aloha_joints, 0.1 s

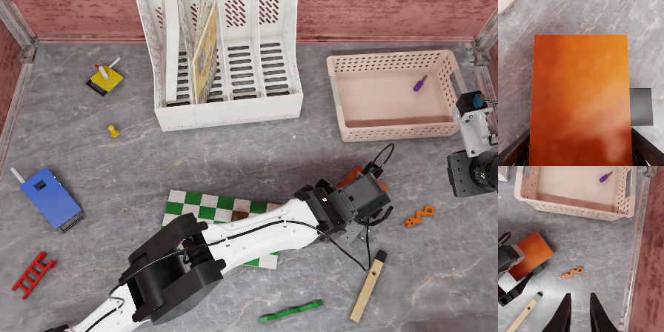R joints -10 75 74 -61 -3 -21, 306 -350 213, 45 -4 -89, 18 -98 13, 19. L joints -61 139 110 -33 -11 -18, 293 -193 19, 38 -33 -87, -66 -75 -1, 92. Camera 12 -6 847, 42 1 -91, 2 -100 -1
[-1.069, 2.425, 1.927, -0.569, -0.188, -0.311, 0.98, -0.177, 1.312, 1.285, -1.068, -0.054, -0.372, 0.20]

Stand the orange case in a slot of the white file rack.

[-1.068, 2.427, 1.921, -0.562, -0.180, -0.309, 1.00, -0.177, 1.312, 1.285, -1.068, -0.054, -0.372, 0.19]
